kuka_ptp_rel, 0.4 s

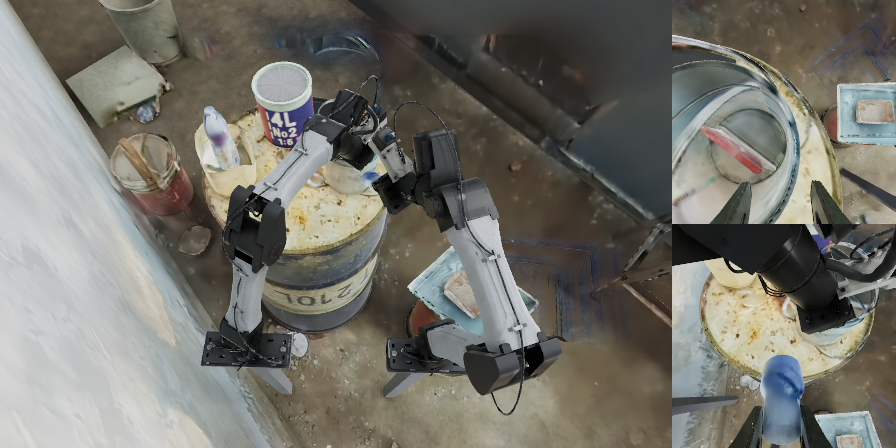R joints 19 68 83 -60 -16 -15, 278 -77 1189, 56 48 -68, 65 -76 -1, 25. L joints -28 118 110 -49 8 12, 456 -50 1053, 43 -38 -82, -68 -74 -1, 42. Camera -181 -3 1861, 47 2 -88, 3 -100 0

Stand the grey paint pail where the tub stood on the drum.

R: GRIP(0.0)
L: PTP_REL {A1 0.00, A2 0.13, A3 0.46, A4 -0.33, A5 -0.02, A6 0.13}
L: GRIP(41.6)
